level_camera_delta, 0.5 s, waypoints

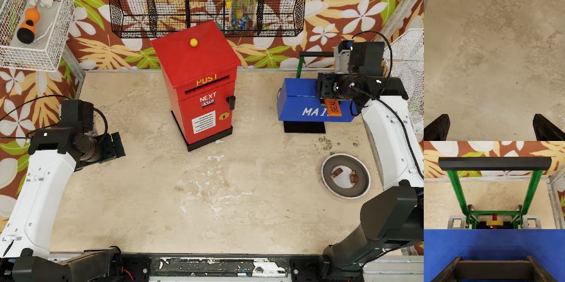R 331 612 490, 2 75 67, 100 1 -3, 64. L -322 679 304, -11 94 32, 94 -1 34, 92. Camera 855, -1 89 45, 100 2 0

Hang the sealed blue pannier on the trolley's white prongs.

R500520499500500501459 L501501500500501501500
